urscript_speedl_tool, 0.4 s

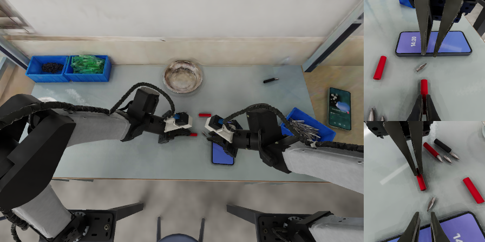R 91 573 174, -73 64 26, 36 2 93, 17. L 8 580 191, 86 50 -7, -8 0 -100, 7. Camera 602, -1 93 38, 100 2 0

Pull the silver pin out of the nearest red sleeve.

speedl(in_tool([0.011, 0.008, 0.003, -0.13, -0.11, 0.12]), a=5) # right
rq_move(208) # right
speedl(in_tool([0.026, -0.005, -0.015, 0.00, 0.00, 0.00]), a=5) # left
rq_move(238) # left
